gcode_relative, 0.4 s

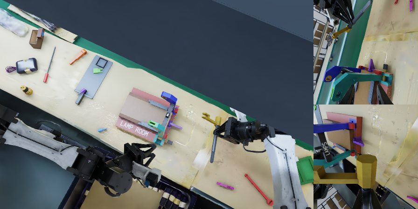R 291 -144 172, -22 59 -78, 13 -77 -62, 12. L 133 27 185, 72 -50 -48, -65 -24 -72, 36. Camera 64 -26 1053, 24 12 -96, 45 -89 0

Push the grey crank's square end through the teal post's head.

T1 G91 G1 X0.7 Y-0.2 Z-1.0 A0.1 B0.1 C-0.1 S0.0
T2 G91 G1 X33.3 Y-74.7 Z-23.3 A10.9 B-17.0 C3.7 S36.9
